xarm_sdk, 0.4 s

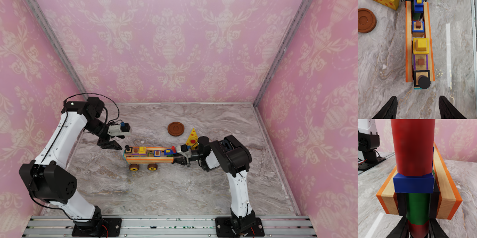R 300 -12 61, -7 99 -10, 99 8 9, 26. L 294 210 223, 0 -48 -87, -100 -1 0, 57. Camera -114 -57 872, 64 1 -77, 0 -100 -1
right.set_servo_cartesian([299.7, -12.4, 61.3, 139.1, -82.2, 135.3])
right.set_gripper_position(236)
left.set_servo_cartesian([294.2, 210.4, 222.8, 179.8, -29.0, -89.3])
left.set_gripper_position(519)

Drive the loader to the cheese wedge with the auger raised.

right.set_servo_cartesian([297.6, -13.5, 50.5, 168.0, -82.7, 105.8])
right.set_gripper_position(142)
left.set_servo_cartesian([286.4, 207.8, 211.3, 182.7, -29.5, -90.4])
left.set_gripper_position(527)
